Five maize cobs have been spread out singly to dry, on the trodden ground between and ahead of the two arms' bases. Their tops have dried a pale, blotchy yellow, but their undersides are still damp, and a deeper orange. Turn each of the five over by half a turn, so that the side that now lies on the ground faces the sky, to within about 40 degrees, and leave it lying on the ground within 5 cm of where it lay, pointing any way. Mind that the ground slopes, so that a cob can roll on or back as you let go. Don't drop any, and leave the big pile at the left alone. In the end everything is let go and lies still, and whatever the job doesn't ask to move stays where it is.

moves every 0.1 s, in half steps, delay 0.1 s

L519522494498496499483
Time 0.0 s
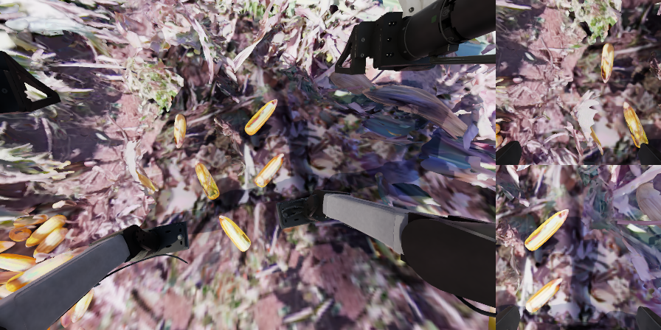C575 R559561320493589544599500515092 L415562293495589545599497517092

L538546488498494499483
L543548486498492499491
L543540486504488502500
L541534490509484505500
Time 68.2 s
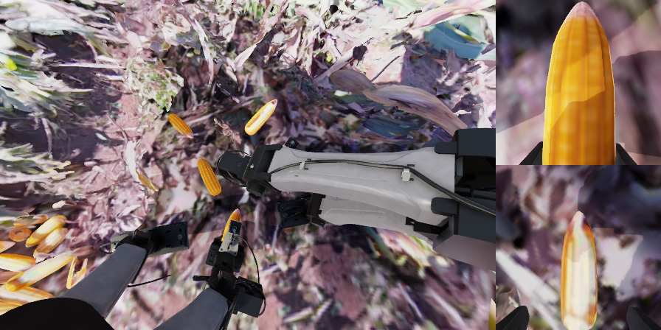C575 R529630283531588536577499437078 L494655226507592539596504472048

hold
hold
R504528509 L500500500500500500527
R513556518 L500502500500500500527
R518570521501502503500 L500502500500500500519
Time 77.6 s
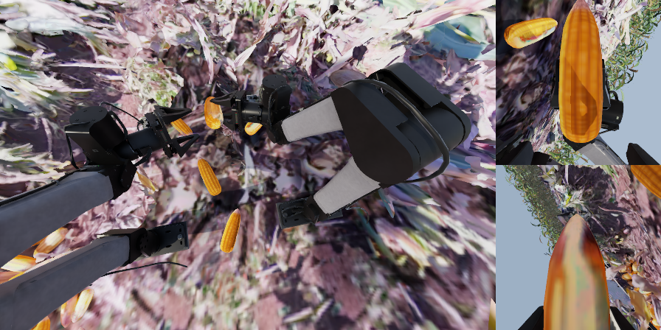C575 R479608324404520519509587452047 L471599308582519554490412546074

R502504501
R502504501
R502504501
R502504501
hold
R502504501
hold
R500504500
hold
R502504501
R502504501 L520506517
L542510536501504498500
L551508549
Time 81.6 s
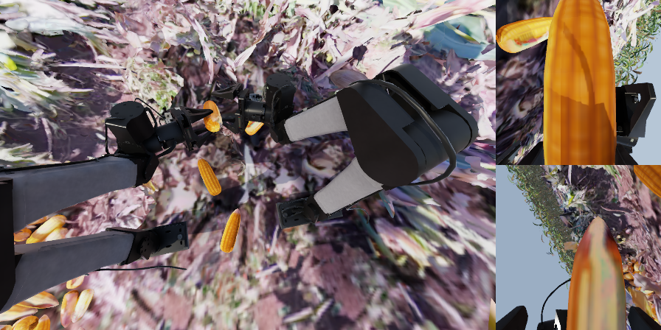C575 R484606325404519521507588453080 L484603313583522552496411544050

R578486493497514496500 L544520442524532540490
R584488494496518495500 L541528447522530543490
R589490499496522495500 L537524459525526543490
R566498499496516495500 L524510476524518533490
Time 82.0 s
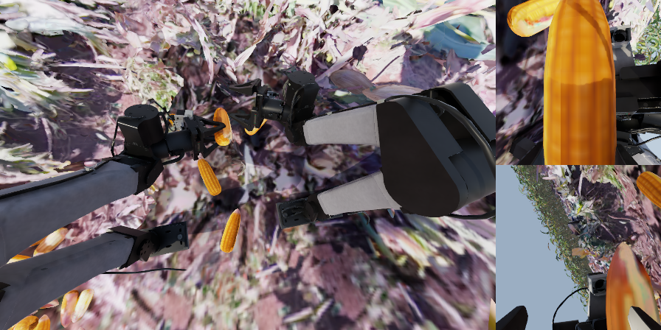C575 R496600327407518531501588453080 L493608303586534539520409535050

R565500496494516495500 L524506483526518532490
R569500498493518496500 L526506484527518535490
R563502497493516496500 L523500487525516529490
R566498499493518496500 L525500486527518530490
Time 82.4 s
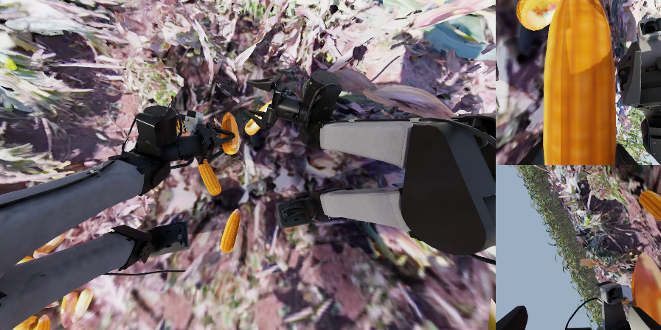C575 R506597328410518540497589454080 L497611299584542534535410526050

R569498498493518496500 L525504486528518533490
R561504496491516495500 L522500489524516528490
R564502495493516496500 L524502488525518529490
R568502495490518497500 L524508488526518532490
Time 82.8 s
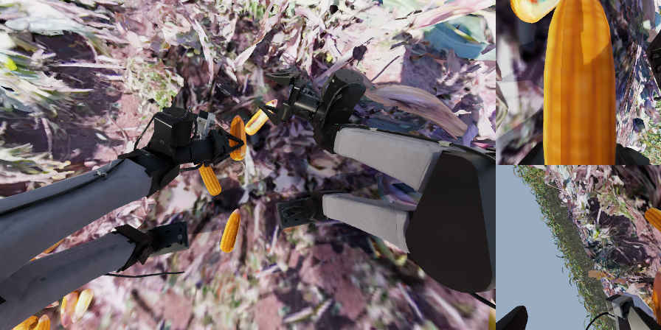C575 R517592330415517550492589455080 L502613296580551530550414512050

R561506496490516497500 L522506489522516527490
R564502495490516497500 L524510488523518530490
R565502496490516497500 L523518490523518534490
R557502498492514498500 L520518492520514531490
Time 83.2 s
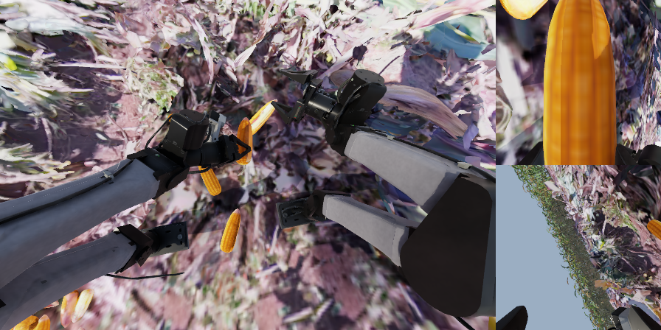C575 R528590331421518559487588455080 L508615292576559527562421497050

R561490500495516497500 L522526493519516533490
R566482503496516498500 L520534492520516535490
R560480506496516498500 L516528495517514532490
R562474507499516497500 L518528491519516533490
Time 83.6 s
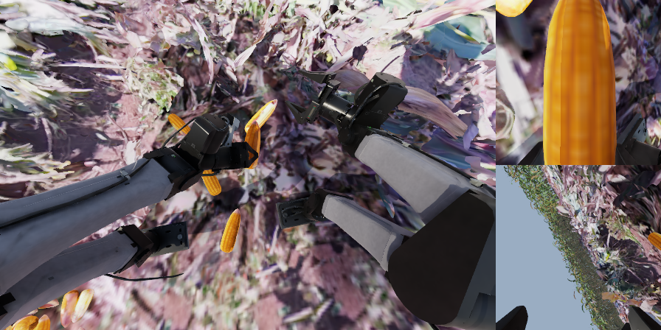C575 R539588332429519567482588455080 L513619289570567525571431484050

R564476507498516499500 L519530494522518536490
R558480506498514499500 L514526498520514531490
R563476506498516499500 L516530495521516533490
R565472505498516499500 L515534497522518536490
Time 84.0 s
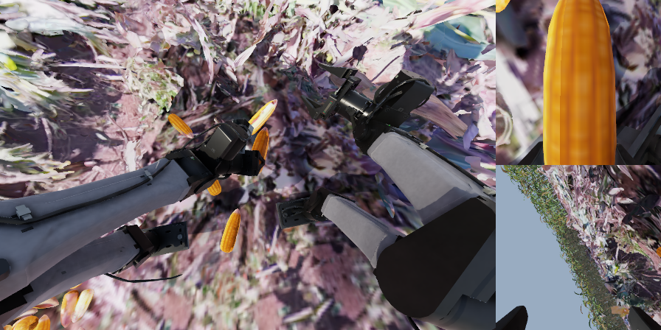C575 R548585334435519573477587457080 L517623287564573525577443472050

R559476504499516497500 L512530499519514533490
R561472505499516497500 L513534498521516533490
R565474505498518499500 L510538498522516536490
R558476506498516499500 L509532500519514533490
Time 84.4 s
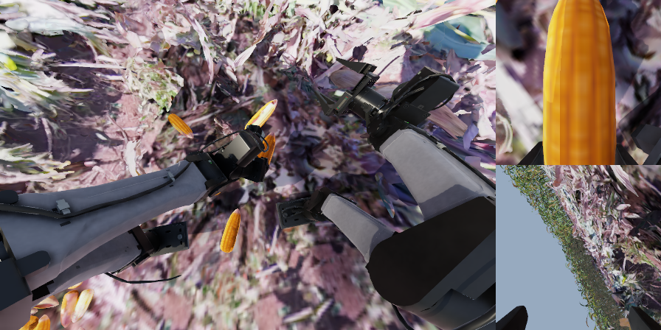C575 R559581336443520580473587459080 L521628285556579525580457459050

R563476506498516499500 L509536500520516535490
R566478508496518500500 L506538501523516539490
R560484506496516500500 L503534504521514533490
R565484509496516500500 L500542500521516538490
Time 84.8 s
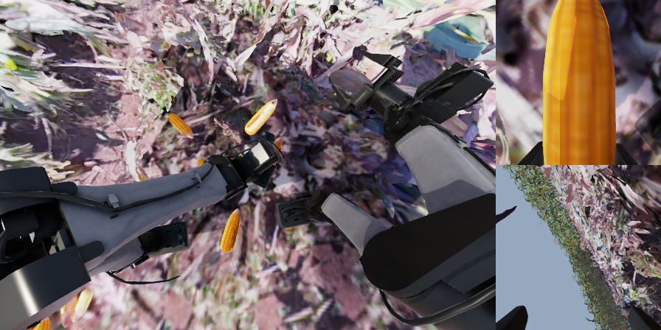C575 R570576337452519586470588464080 L526633283548584527580471448050

R568488508495518502500 L497544501522516541490
R557490507495516502500 L495538504520512535490
R552490505496514500500 L494542503517512532490
R548492507495514502500 L488544505516508529490
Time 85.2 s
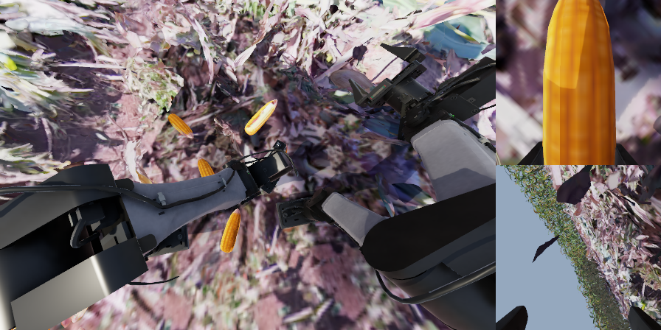C575 R578573338458518589468588466080 L528639281540587530578486439050

R553494507495516502500 L490548506515508528490
R542498506495512502500 L490536506513506523490
R536500505494512503500 L491528509510502515490
R534500504494512503500 L493520514511500510490
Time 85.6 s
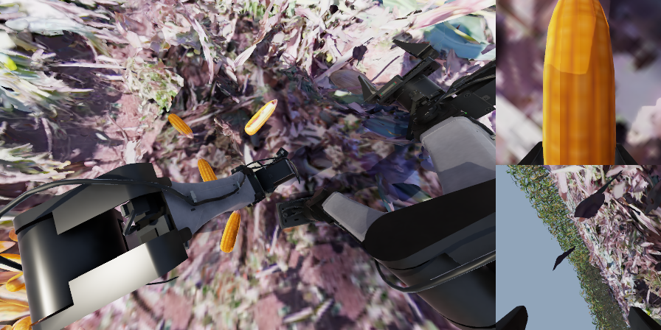C575 R583571339462518591467589468080 L528645280533589531576495435050

R534500504494512503500 L494520515510498507490
R534502504494512503500 L497520514508498506490
R533502506494512503500 L498520512508498506490
R533504506492512503500 L499520511509498505490
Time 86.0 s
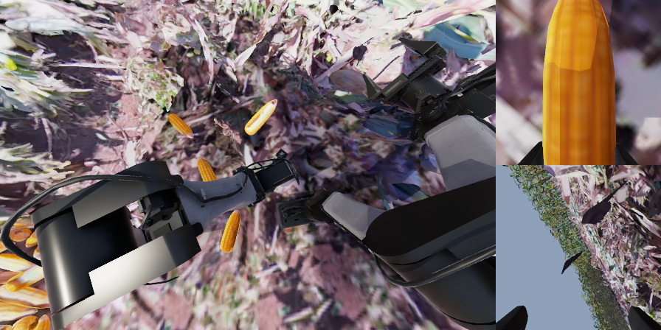C575 R585571339464518592466589469080 L527648280532590531576496435050

R533502506492512503500 L499520511507498504490
R529504504492512503500 L499514511507498504490
R526508502494510503500 L494510511507498504490
R521510502494510503500 L493506510506498505490
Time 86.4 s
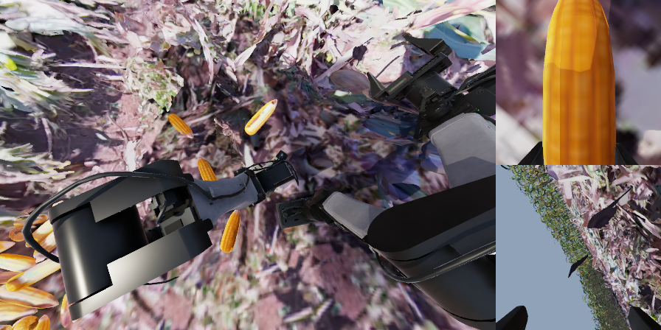C575 R587570339466518592465589470080 L528650280532589532576496435050

R521510502494508503500 L493506510506498505490
R519510503492508503500 L491506509506498505490
R519510503493508501500 L491506509506498505490
R517508502495508502500 L491506509506498505490
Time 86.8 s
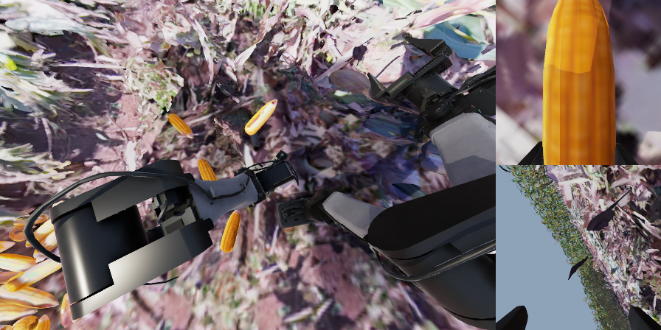C575 R588570339467519592464588469080 L528650281532589533576497435050

R511504501497506501500 L493504505504498505490
R506502501 L494504503
L495504502
L496504500
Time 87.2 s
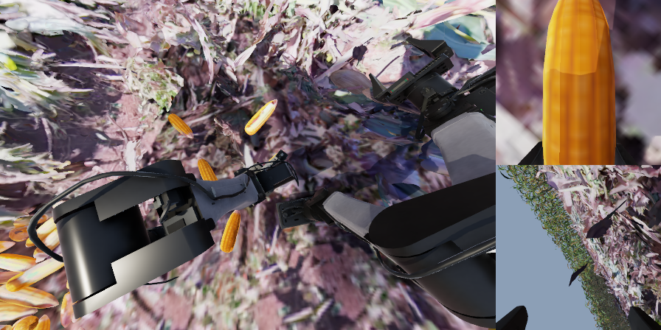C575 R590571339469520593463587469080 L528650282531589535576499435050

L496504500
L496504498
L496504498
L496504498
L496504498
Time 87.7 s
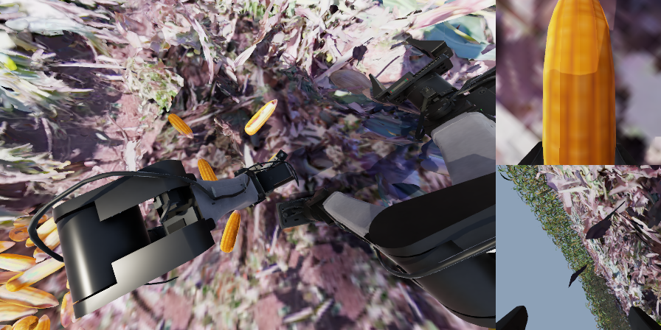C575 R590571339469520593462587469080 L528650282530589535576500435050

L496504498
L496504498
L496504498
L498504499
L498504499
L496504498
L496502498499500502527
L496502498499500502527
L498502499497500501519
hold
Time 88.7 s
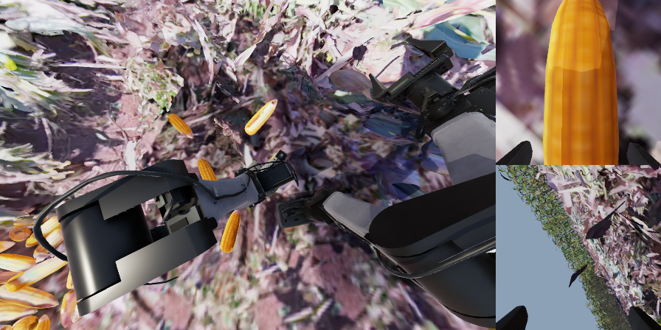C575 R590571339469520593462587469080 L527651282529589535576500436075

L501496498
hold
L496476495
L492456494
L487424500
L486390509
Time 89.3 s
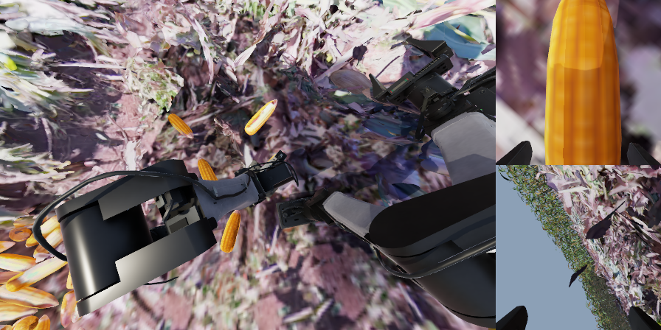C575 R590571339469520593462587469080 L526651282528590535576501436075

L486366536
L477364560
L470398570
L466430566495504504500
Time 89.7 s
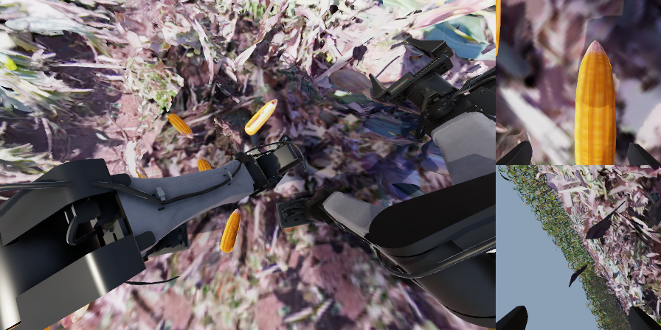C575 R590571339469520593462587469080 L526630293531587538578499438075

L469452556493508505500
L480468530493510505500
L487474538494510503500
L487486547494508503500
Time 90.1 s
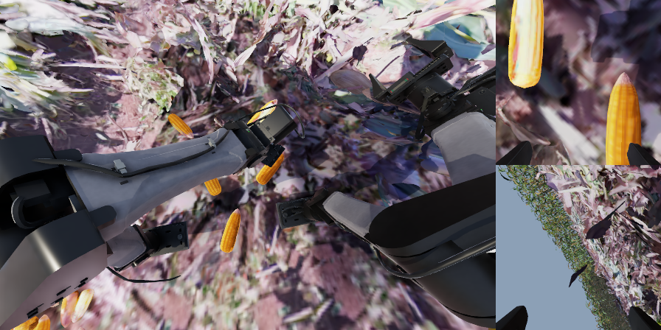C575 R590571339469520593462587469080 L522624303530587539579501438075

L487492563492508503500
L485502546492506503500
L487508547491508504500
L490512549491508504500
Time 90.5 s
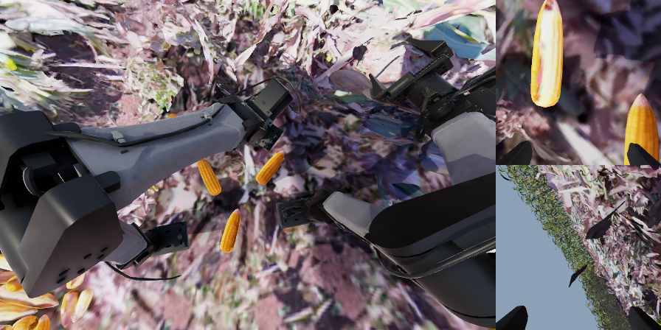C575 R590571339469520593462587469080 L521621314530587539579501439075

L495510565492508503500
L491510547493506501500
L488518544493506501500
L494522537493508501500
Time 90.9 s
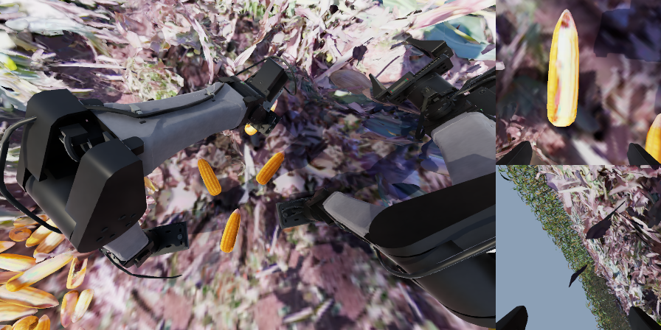C575 R590571339469520593462587469080 L519621326529587539579501439075

L500526543493508501500
L499524536493508501500
L493526526493506501500
L497526514494506499500
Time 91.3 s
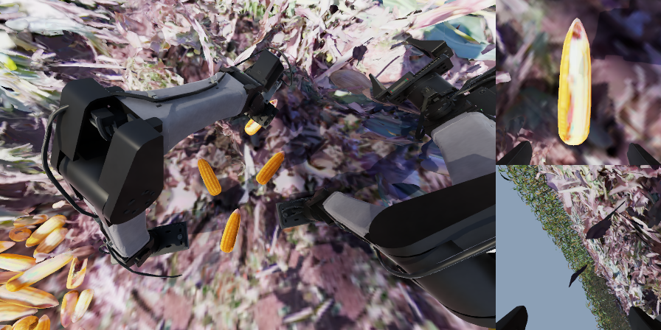C575 R590571339469520593462587469080 L519624334529588538578502437075

L499526506494506499500
L502524505494506499500
L504520509495504497500
L503516511496504495500
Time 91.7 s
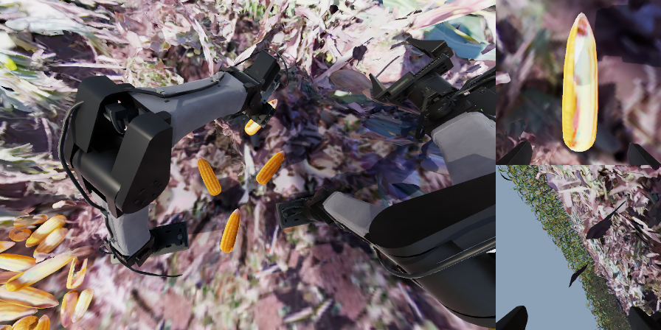C575 R590571340469520593462587469080 L519628335528589537577502437075

L503516511496504495500
L504516509497504496500
L505512507497504496500
L507508504498504495500
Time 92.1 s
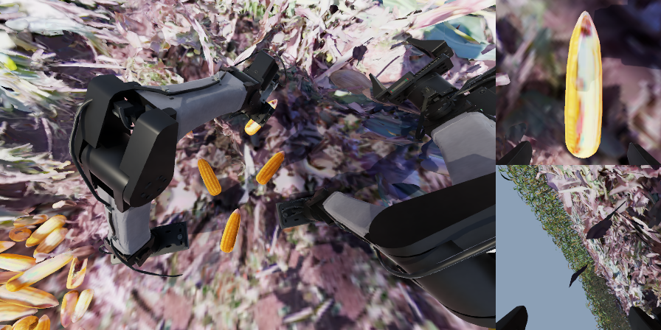C575 R590571340469520593462587469080 L518630336528589536577501437075

L507502504498504495500
L507502504498504495500
L507500504498502495500
L507502504498502495500
L505502503
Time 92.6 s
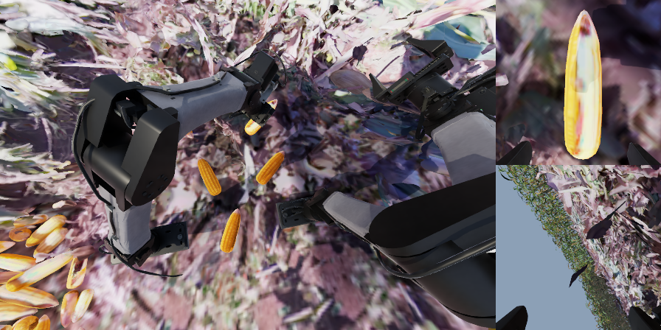C575 R590571340469520593462587469080 L518630337528589535577501436075

L505502503
L504500502
L505498503
L503496504
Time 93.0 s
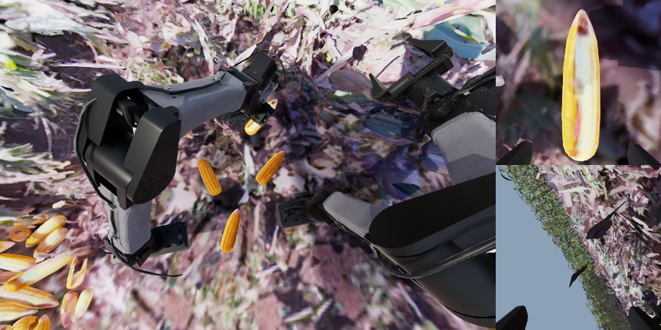C575 R590571340469520593462587469080 L519631337530589534577499436075

hold
hold
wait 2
L511524513
L525548526
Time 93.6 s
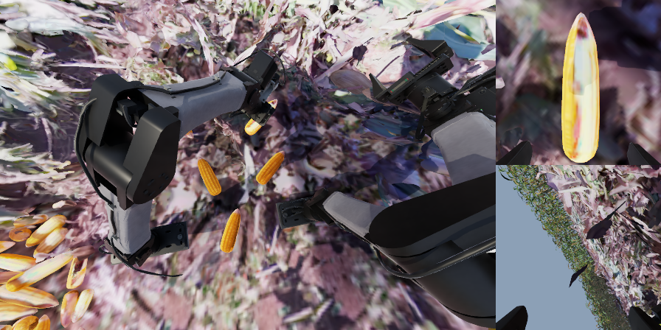C575 R590571340469520593462587469080 L519631337530589535577499436075

L532570537499502502500
L522558523
L523552521
L527548526499500502500
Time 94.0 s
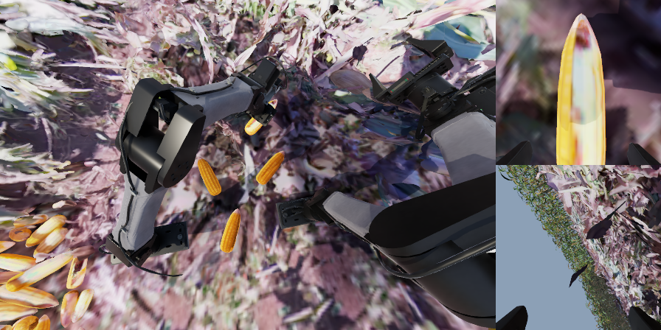C575 R590571340469520593462587469080 L523641342530589533576499435075

L529536526
L520546517
L512550511
L511540508
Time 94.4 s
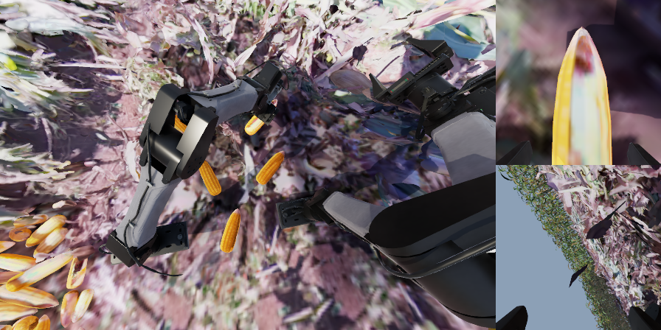C575 R590571340469520593462587469080 L528648348531589535576499435075

L505534503
L498522495495498504492
L499512493496500503492
L497508492498498504496
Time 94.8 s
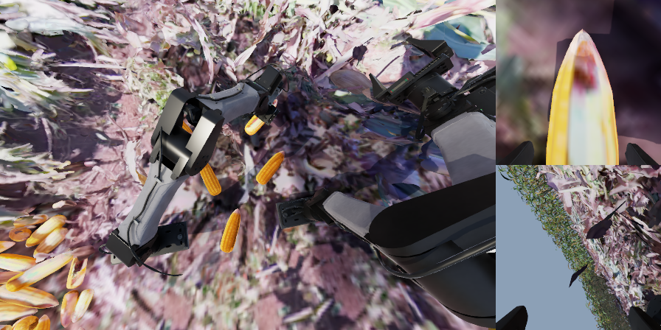C575 R590571340469520593462587469080 L529651350531589535576499435068

L496508491
L496508491
L496508491
L496508491495498504491
L497508489496500503491
L498508490496500503494
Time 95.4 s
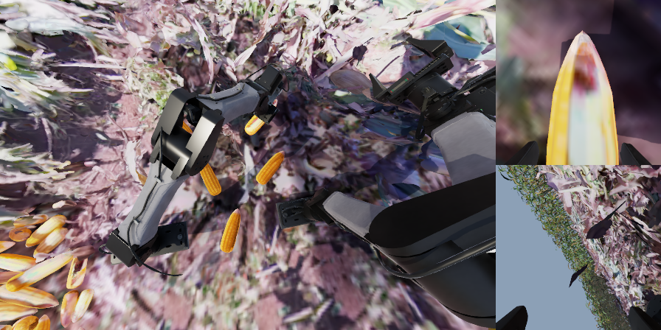C575 R590571340469520593462587469080 L529651350531589535576499435060

L498508490
L498508490
L497508492
L497506492496500503479
L496506495496500503479
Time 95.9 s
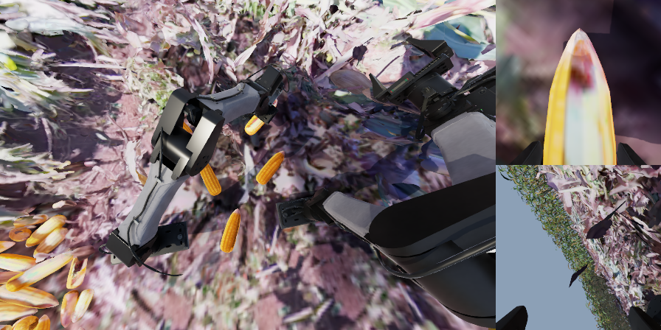C575 R590571340469520593462587469080 L529651349531589534576499435054

L496504498499498502489
L496504498499498502489
L496504498499500502489
R480504494500492500500 L495482497
R460506490500486500500 L493458496
R439512484498480499500 L488434494495494493490
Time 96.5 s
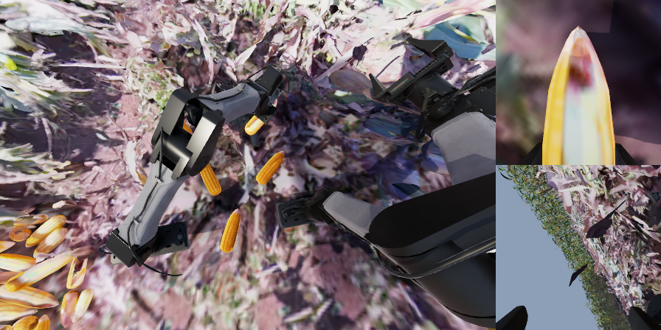C575 R589571339468520593463587469080 L529651349530589534576499435049

R420518476498476499500 L484412492490488484490
R407530467496472503500 L479398489484480471490
R404544463493470505500 L479382489483476459490
R404550463490470506500 L480368499486470450490
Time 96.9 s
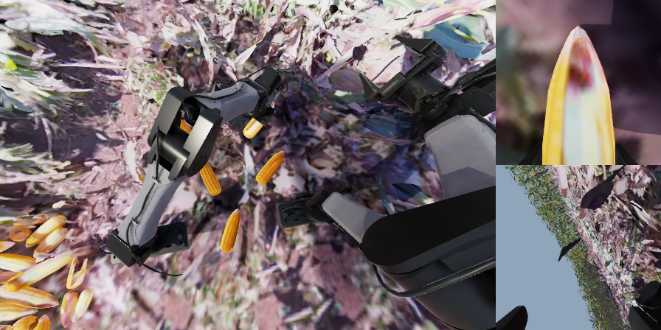C575 R577570337457518588470589467080 L525651343530592525581489442049

R405550462491470504500 L486356509491468443490
R404550459491470504500 L494350512496470439490
R405550457491470504500 L501350516500470435490
R407550458491470504500 L502356517501470433490
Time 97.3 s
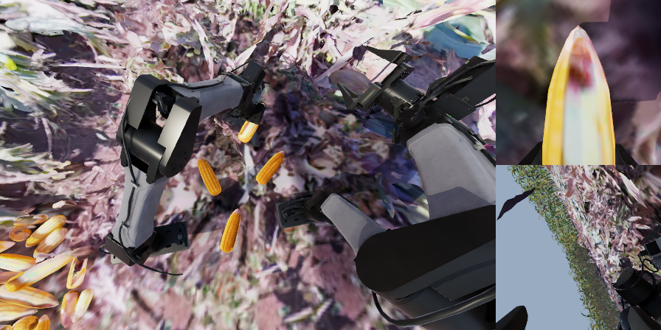C575 R564574333444519581476589462080 L517645338539590518587470462049

R407552458491470504500 L500360518501470433490
R410552457491472504500 L497362519504472432490
R410552457491472504500 L495362518504472432490
R413548459494472503500 L493362517506472433490
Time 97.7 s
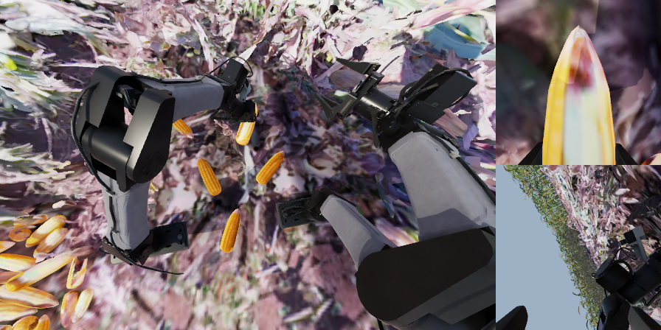C575 R549580328432520570481588457080 L511641335553583517585450484049

R417546461495472502500 L495362518508472432490
R417542464497472501500 L493362517508472432490
R417540464497474501500 L492364516508474432490
R419540464500474500500 L489364517510474433490
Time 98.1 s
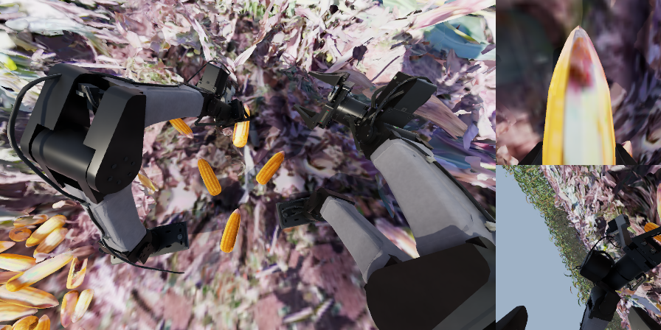C575 R537584324422520559487588454080 L505637332563575520576435504049

R423542466498476499500 L487362516510474433490
R427542471498480499500 L485362515512474434490
R430546475496482500500 L484362514512476434490
R430550479494482499500 L482362513514476435490
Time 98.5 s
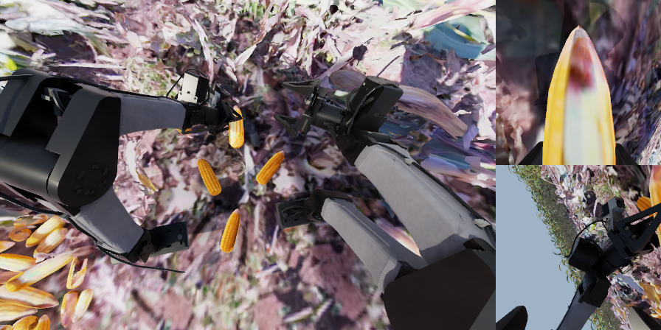C575 R521588317411518543496589454080 L498633329573562527556422528049

R431550482492484498500 L478362511516476436490
R433546485495486497500 L477360509515476438490
R441544487496488498500 L479358509517478441490
R464536495496496498500 L490364515523486451490
